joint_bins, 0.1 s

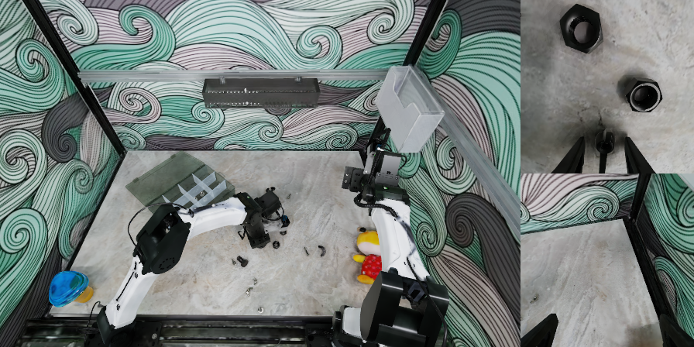R joints -14 78 66 -27 -3 -2, 400 -400 245, 76 -15 -64, -20 -98 0, 92. L joints -50 135 104 -52 3 20, 296 -74 15, 4 -15 -99, -95 -32 1, 37. Camera -109 -85 866, 64 1 -76, 1 -100 -1

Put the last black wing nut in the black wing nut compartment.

128 128 128 128 128 128 255 128 128 128 128 128 128 90
